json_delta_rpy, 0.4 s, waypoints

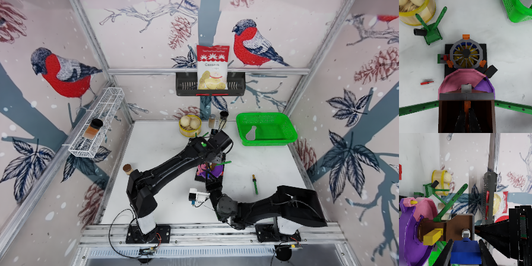R 209 25 197, 95 30 0, 0 2 100, 29. L 301 6 226, 52 -13 -85, -23 -97 1, 3. Camera -127 74 901, 65 -1 -76, -1 -100 1

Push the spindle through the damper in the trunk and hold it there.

{"right": {"position": {"x": 6.7, "y": -3.6, "z": 0.0}, "rotation": {"roll": -0.3, "pitch": -0.5, "yaw": -0.1}, "grip": 0.00}, "left": {"position": {"x": 0.4, "y": -0.3, "z": -0.5}, "rotation": {"roll": 0.7, "pitch": 0.6, "yaw": 0.1}, "grip": 0.00}}
